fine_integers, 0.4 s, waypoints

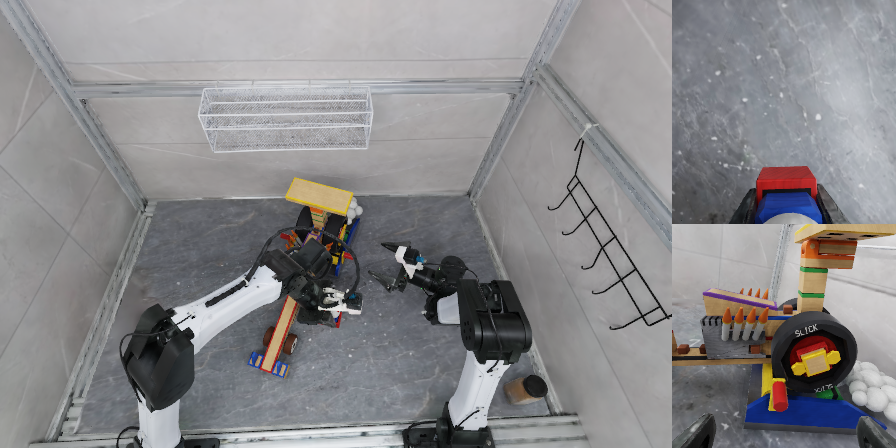R 406 -181 145, 47 89 2, 86 -46 21, 82. L 262 -55 119, -12 -50 -86, -97 24 0, 31. Camera -67 -30 912, 61 -4 -79, -5 -100 2
40571,-18096,14508,-14795,-11282,-17156,8247,26155,-5457,11949,16481,-21150,4586,3143

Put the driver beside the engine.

40581,-18096,14484,-14801,-11276,-17146,8212,28617,-3247,15616,20123,-17810,6570,2102
